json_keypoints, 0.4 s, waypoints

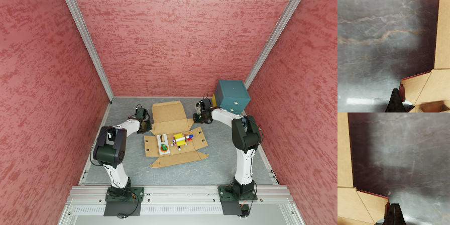R 467 -130 46, 36 30 -88, 15 -95 -26, 0. L 397 221 48, 43 -13 -89, 19 -95 24, 0. Camera -130 85 869, 64 -2 -77, -1 -100 2
{"right": {"points": [423.7, -165.7, 152.5, 465.6, -120.5, 49.1, 468.7, -139.6, 43.9]}, "left": {"points": [345.7, 236.7, 154.9, 399.4, 211.1, 50.2, 395.5, 230.1, 45.5]}}

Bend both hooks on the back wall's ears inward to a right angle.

{"right": {"points": [420.2, -150.9, 168.0, 462.1, -100.9, 66.8, 466.0, -119.7, 61.1]}, "left": {"points": [352.5, 225.1, 166.8, 410.4, 192.1, 66.5, 407.4, 211.0, 60.5]}}
